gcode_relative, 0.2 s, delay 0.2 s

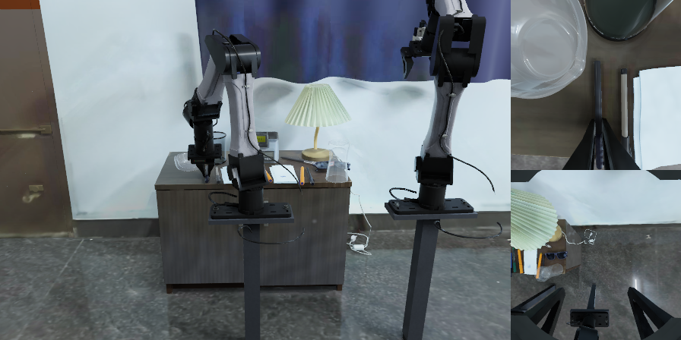R 274 -278 493, 47 0 -88, -2 -100 -1, 92. L 304 360 187, 32 1 -95, 3 -100 0, 10. Camera -1026 257 691, 94 -4 -35, -4 -100 -1

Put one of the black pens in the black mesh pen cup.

T2 G91 G1 X-2.9 Y1.7 Z24.0 A0.2 B-0.7 C1.4 S0.0
